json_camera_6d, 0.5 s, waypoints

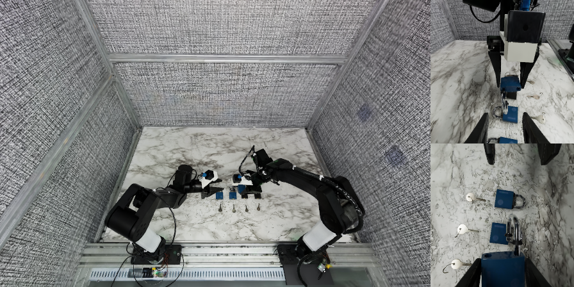R 126 216 864, -59 54 60, -13 -80 58, 46. L 22 192 830, 96 3 29, 17 78 -61, 37. Camera 887, 1 -64 -77
{"right": {"position": [0.126, 0.216, 0.864], "rotation": [-0.796, -0.263, -0.545, -0.134, -0.801, 0.583], "gripper": 0.046}, "left": {"position": [0.022, 0.192, 0.830], "rotation": [0.243, -0.630, -0.738, 0.166, 0.776, -0.608], "gripper": 0.037}}

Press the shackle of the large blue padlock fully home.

{"right": {"position": [0.120, 0.213, 0.853], "rotation": [-0.767, -0.286, -0.574, -0.150, -0.790, 0.595], "gripper": 0.000}, "left": {"position": [0.032, 0.198, 0.839], "rotation": [0.255, -0.661, -0.705, 0.181, 0.749, -0.637], "gripper": 0.038}}
